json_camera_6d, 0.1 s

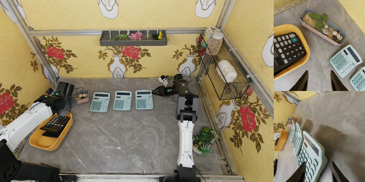R 127 14 1070, -85 14 51, 52 15 84, 45. L -380 80 843, -26 11 96, 64 -72 26, 41. Camera 859, -3 -67 -75
{"right": {"position": [0.127, 0.014, 1.070], "rotation": [-0.037, -0.979, 0.200, 0.522, 0.151, 0.839], "gripper": 0.045}, "left": {"position": [-0.380, 0.080, 0.843], "rotation": [-0.721, -0.683, -0.114, 0.643, -0.721, 0.257], "gripper": 0.041}}

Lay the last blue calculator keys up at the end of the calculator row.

{"right": {"position": [0.134, 0.002, 1.047], "rotation": [-0.047, -0.980, 0.193, 0.515, 0.142, 0.845], "gripper": 0.045}, "left": {"position": [-0.380, 0.081, 0.843], "rotation": [-0.721, -0.683, -0.114, 0.644, -0.722, 0.255], "gripper": 0.041}}
